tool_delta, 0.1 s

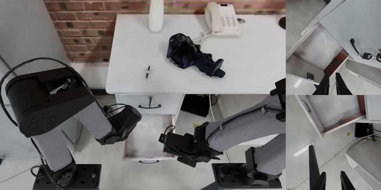R 179 673 238, 7 92 38, 36 -38 85, 27. L -52 679 354, 19 78 60, 61 -57 55, 13. Camera 1002, 1 80 60, 100 -1 0

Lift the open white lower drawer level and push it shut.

R501486524488506499492 L519507515490505485499
